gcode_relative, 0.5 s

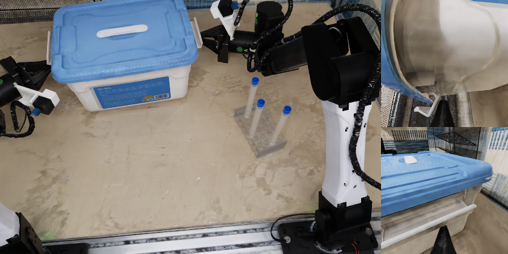R 498 -81 123, 36 93 -11, 93 -36 -4, 0. L 423 285 141, 63 -77 -5, -4 4 -100, 0. Camera -119 -1 714, 51 -5 -86, -9 -100 0

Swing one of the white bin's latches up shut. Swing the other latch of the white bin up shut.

T1 G91 G1 X0.8 Y-0.8 Z5.7 A-0.1 B0.3 C0.2 S0.0
T2 G91 G1 X0.6 Y0.4 Z6.5 A0.0 B0.1 C0.0 S0.0
